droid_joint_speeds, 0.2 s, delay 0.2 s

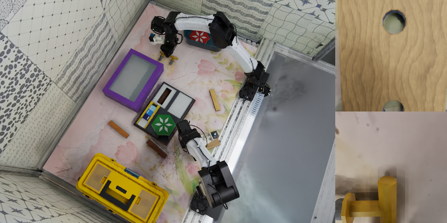R joints 1 140 118 -67 -9 -2, 475 -267 15, 0 16 -99, 4 -99 -16, 24. L joints -43 84 37 -41 17 89, 119 124 17, -22 -26 -94, -76 65 0, 86. Camera 158 376 1189, 14 -28 -95, -89 -45 0

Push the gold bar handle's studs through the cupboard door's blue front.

[0.00, 0.00, 0.00, 0.00, 0.00, 0.00, 1.00, 0.00, 0.01, 0.01, -0.01, 0.00, 0.00, 0.48]
